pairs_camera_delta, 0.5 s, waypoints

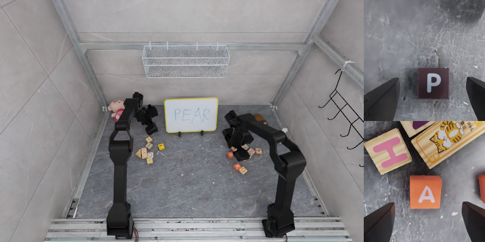R 267 161 933, 1 67 74, 26 71 -65, 52. L -170 30 1046, 39 45 80, 47 66 -59, 52. Camera 864, 1 -64 -76

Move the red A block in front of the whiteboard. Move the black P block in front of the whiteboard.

R: position x=-1 y=+21 z=+26 rotation rx=+0.0 ry=+1.0 rz=+1.1 grip=+1 | L: position x=+0 y=+21 z=+22 rotation rx=+0.0 ry=+0.2 rz=+0.3 grip=+1
